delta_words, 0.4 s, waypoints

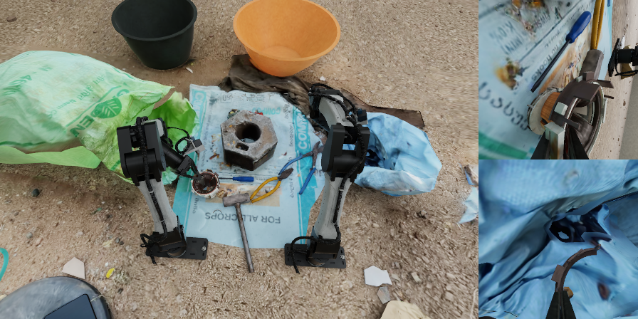R 428 783 553, 78 62 -11, -10 -5 -99, 2. L -133 839 407, 73 60 -33, 46 -79 -42, 17. Camera 894, 2 87 50, 100 -2 0

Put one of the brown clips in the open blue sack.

R right 49 down 39 near 15 tipnear 3 cw 4 tipright 4 close 2 L close 6
